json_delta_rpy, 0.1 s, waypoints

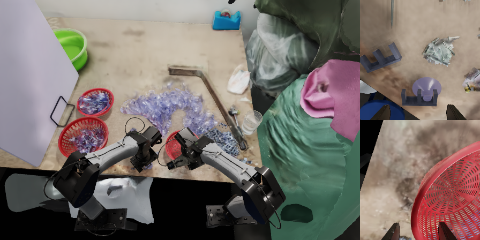R 230 -112 81, 19 7 -98, 90 37 21, 44. L 227 95 42, -2 1 -100, 65 -76 -2, 61. Camera -81 -49 957, 51 -2 -86, -3 -100 1

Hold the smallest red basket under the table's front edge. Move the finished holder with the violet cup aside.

{"right": {"position": {"x": 0.0, "y": 0.0, "z": -28.0}, "rotation": {"roll": -0.3, "pitch": 0.2, "yaw": -1.1}, "grip": 0.30}, "left": {"position": {"x": -2.0, "y": 0.1, "z": -20.0}, "rotation": {"roll": 0.1, "pitch": 0.1, "yaw": 0.1}, "grip": 0.65}}
